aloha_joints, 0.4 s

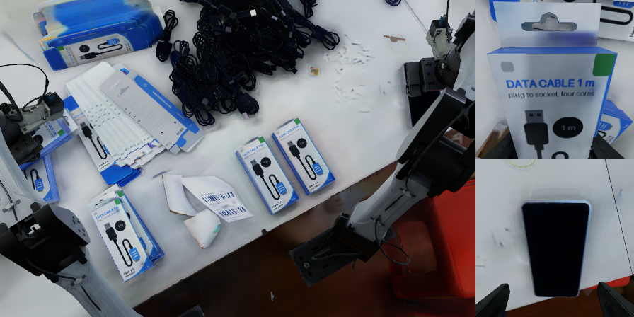R joints -60 114 86 -64 0 -34, 183 -526 65, -1 2 -100, -44 -90 -2, 92. L joints 4 147 147 -91 0 85, 479 248 87, -3 0 -100, -99 -16 2, 64. Camera 75 -6 1078, 17 -10 -98, -49 -87 0
[0.076, 2.561, 2.561, -1.592, -0.003, 1.492, 0.69, -1.048, 1.985, 1.506, -1.115, -0.006, -0.599, 1.00]

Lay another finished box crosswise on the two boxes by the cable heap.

[0.076, 2.547, 2.548, -1.585, -0.002, 1.492, 0.64, -1.048, 1.985, 1.506, -1.115, -0.006, -0.599, 1.00]
